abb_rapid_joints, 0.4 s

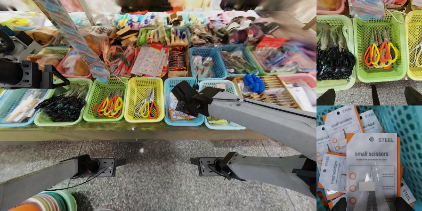R joints 38 90 57 -43 21 57, 287 -167 97, 40 -15 -90, -37 -93 -1, 63. L joints 13 78 99 -85 7 12, 277 353 328, 47 -2 -88, -2 -100 2, 92. Camera 54 -11 575, 46 0 -89, -1 -100 -1
T_ROB_R: MoveAbsJ [37.6,90.0,57.0,-42.9,21.5,56.9], vmax, fine, tool0;
T_ROB_R: g_MoveTo 63.4;
T_ROB_L: MoveAbsJ [13.2,77.7,99.4,-84.7,7.2,12.1], vmax, fine, tool0;
T_ROB_L: g_MoveTo 92.2;

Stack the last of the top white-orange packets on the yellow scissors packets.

T_ROB_R: MoveAbsJ [38.9,87.1,56.9,-42.9,23.3,58.4], vmax, fine, tool0;
T_ROB_R: g_MoveTo 56.1;
